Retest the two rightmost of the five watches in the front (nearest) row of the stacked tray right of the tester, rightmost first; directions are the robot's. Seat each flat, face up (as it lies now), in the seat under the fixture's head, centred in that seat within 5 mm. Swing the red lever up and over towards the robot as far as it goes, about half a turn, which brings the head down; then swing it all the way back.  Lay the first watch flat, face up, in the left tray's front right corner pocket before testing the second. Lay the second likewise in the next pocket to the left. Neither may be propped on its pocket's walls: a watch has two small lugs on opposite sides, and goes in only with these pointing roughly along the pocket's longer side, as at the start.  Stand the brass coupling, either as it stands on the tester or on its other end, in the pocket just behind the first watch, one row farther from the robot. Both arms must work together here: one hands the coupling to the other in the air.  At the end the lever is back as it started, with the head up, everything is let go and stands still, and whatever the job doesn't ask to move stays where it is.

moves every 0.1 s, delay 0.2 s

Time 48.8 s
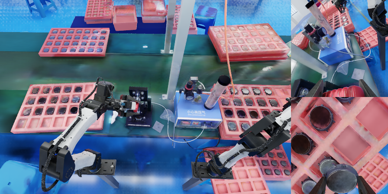C556 R664704347520595522569503427048 L495675358594534505491539408054

R427463503517470487500 L499453538465486494500
R426470504517471489500 L498460544466485495500
R427475504517471491500 L497468547466484497500
R428481505516472493500 L495479548464484499500
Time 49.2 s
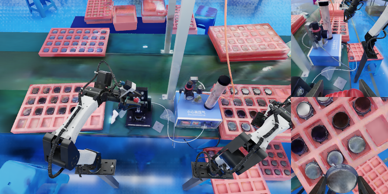C556 R642696346520589540586504449048 L496664362595530497499494400054

R428485505516473493500 L495486548462484500500
R429487506516475493500 L494495548460484501500
R432487506516477493500 L494502546459484502500
R433489504512475493500 L494508545458484502477
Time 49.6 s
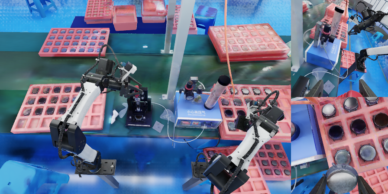C556 R619694347510583555597505476048 L498657373596527496508457410054

R434493502509474493500 L493513544458484503477
R433493503505471493500 L492523541456484505485
R433492505503469493500 L490532540454483507500
R432490506502467494500 L490536535454483508500
